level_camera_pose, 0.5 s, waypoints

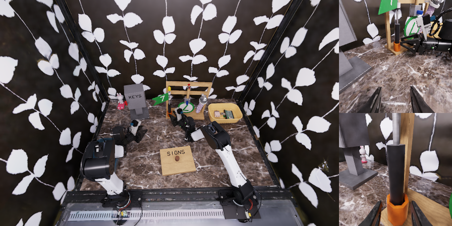R 30 808 673, -64 -2 77, 77 1 64, 41. L -159 764 507, 62 25 74, 77 0 -64, 43. Camera 873, 1 77 64, 100 -1 0
R507702418436498577577501564041 L460691377562525574577500436043

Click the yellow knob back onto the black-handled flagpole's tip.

R522688401436513576577501564042 L460691377562525574577500436044
